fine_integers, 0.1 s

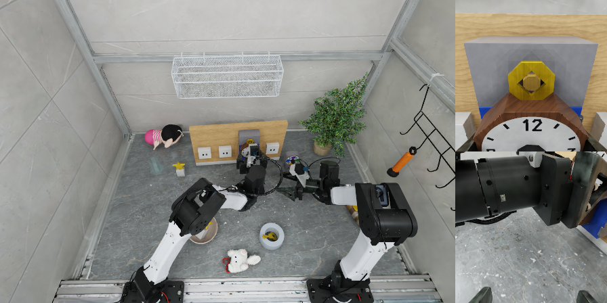R 360 -156 102, 33 91 -25, 94 -34 0, 66. L 482 -39 151, 100 7 1, 7 -100 0, 76. Camera -132 49 879, 65 0 -76, -1 -100 -1
35989,-15645,10208,-16709,-11724,-12959,6599,48201,-3950,15051,-21752,-699,-21997,7604

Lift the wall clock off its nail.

35986,-15645,10205,-16702,-11714,-12938,6554,47675,-4016,15262,-22770,-711,-20950,6506
